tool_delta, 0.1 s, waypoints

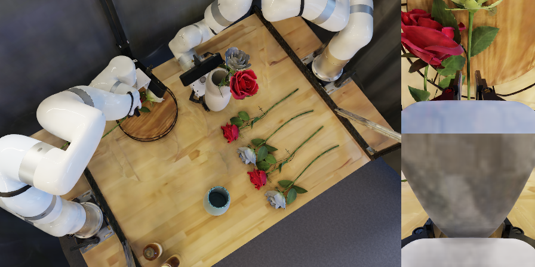R 68 1235 471, 54 27 -80, -83 0 -56, 76. L -263 1184 425, -12 98 -12, 71 0 -71, 18. Camera 1258, 0 96 28, 100 0 0

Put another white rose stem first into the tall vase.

R500499500500500500490 L500501505500501500499
